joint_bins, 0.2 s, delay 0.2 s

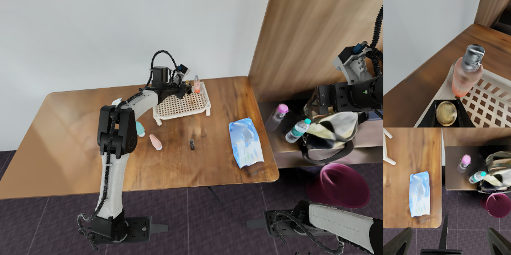R joints -12 76 98 -84 -6 -11, 272 -352 321, 48 1 -88, 0 -100 -1, 94. L joints -17 146 116 -4 29 18, 614 44 86, 56 -67 -49, -77 -64 0, 22. Camera 0 1 700, 51 5 -86, -4 -100 -8

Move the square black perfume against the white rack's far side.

128 128 128 128 128 128 255 128 127 127 130 128 127 143
